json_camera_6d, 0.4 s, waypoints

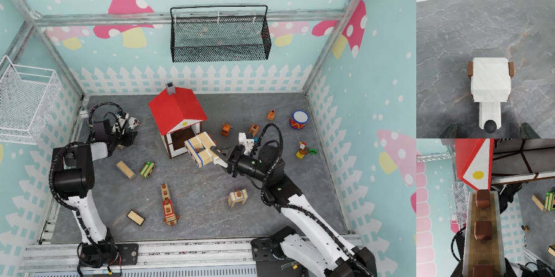R 21 44 790, -88 -34 34, 7 61 79, 31. L -360 -32 1138, 26 -31 92, 95 26 -18, 56. Camera 986, 2 -51 -86
{"right": {"position": [0.021, 0.044, 0.790], "rotation": [0.477, -0.713, 0.514, 0.066, 0.613, 0.788], "gripper": 0.031}, "left": {"position": [-0.360, -0.032, 1.138], "rotation": [0.183, -0.916, -0.357, 0.949, 0.259, -0.178], "gripper": 0.056}}

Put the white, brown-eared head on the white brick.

{"right": {"position": [0.021, 0.044, 0.790], "rotation": [0.478, -0.712, 0.514, 0.063, 0.611, 0.789], "gripper": 0.000}, "left": {"position": [-0.352, -0.052, 1.148], "rotation": [0.184, -0.903, -0.389, 0.952, 0.262, -0.159], "gripper": 0.057}}
